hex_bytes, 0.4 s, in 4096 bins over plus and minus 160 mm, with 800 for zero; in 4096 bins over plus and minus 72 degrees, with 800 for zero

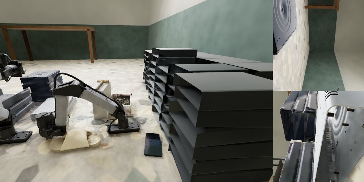R -561 458 743, -46 2 89, 10 99 3, 19. L -775 171 909, -14 1 99, -1 -100 1, 32. Camera 514, 0 36 93, 100 0 0

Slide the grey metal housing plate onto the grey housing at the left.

80062A7B87FF7FF7FCC78800800800800800800A51
